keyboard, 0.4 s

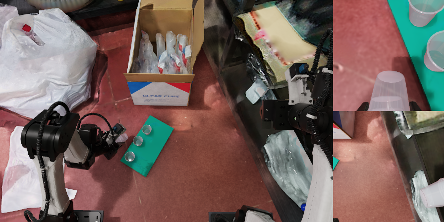R 291 588 251, 1 87 50, 100 -1 0, 94. L -199 1020 302, 51 72 47, 67 1 -75, 37. Camera 1055, 0 92 39, 100 0 0

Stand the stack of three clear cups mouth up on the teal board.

L> a2 r10 s1 k8 e2 j9 x2
